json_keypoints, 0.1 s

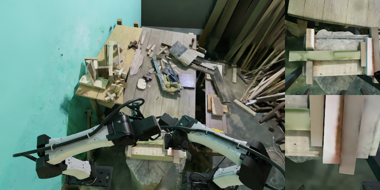R 149 -101 240, 1 1 -100, 5 -100 -1, 55. L 163 67 385, 49 -12 -86, 1 -99 14, 46. Camera -125 42 1076, 56 3 -83, 7 -100 1
{"right": {"points": [147.8, -102.1, 360.4, 147.1, -64.0, 240.6, 150.8, -138.5, 240.1]}, "left": {"points": [104.5, 81.4, 488.4, 163.6, 34.1, 389.7, 162.9, 99.8, 380.1]}}

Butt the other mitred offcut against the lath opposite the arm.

{"right": {"points": [147.8, -101.9, 360.4, 147.1, -63.7, 240.7, 150.9, -138.5, 240.2]}, "left": {"points": [103.4, 80.5, 489.3, 164.6, 33.9, 391.2, 163.6, 100.8, 382.1]}}
